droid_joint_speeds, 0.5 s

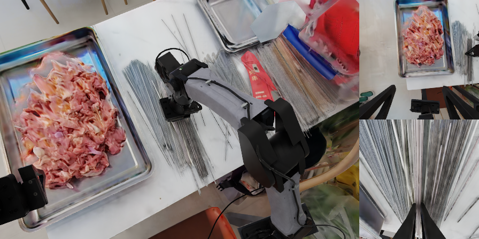R joints 18 127 99 -58 -11 18, 403 -58 22, -2 20 -98, 1 -98 -20, 10. L joints 13 77 98 -84 6 10, 276 278 306, 46 1 -89, 2 -100 0, 92. Camera 154 12 751, 31 -11 -94, -32 -95 1

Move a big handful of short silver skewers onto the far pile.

[-0.06, -0.31, 0.17, -0.44, 0.04, -0.08, 0.94, 0.00, 0.00, 0.00, 0.00, 0.00, 0.00, 0.00]
